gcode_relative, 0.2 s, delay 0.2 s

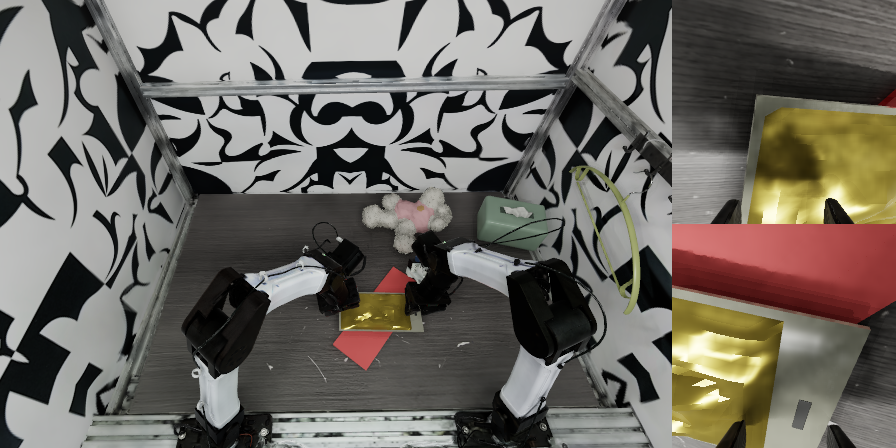R 273 -155 37, -12 24 -96, 13 -96 -25, 42. L 282 35 50, 9 -24 -97, 18 -95 25, 40. Camera -115 60 883, 63 -1 -77, -2 -100 -1

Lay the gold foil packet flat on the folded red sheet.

T1 G91 G1 X0.1 Y-4.6 Z-4.6 A-0.3 B0.0 C0.1 S41.1
T2 G91 G1 X-0.5 Y4.4 Z-6.6 A0.1 B-0.2 C-0.1 S39.8
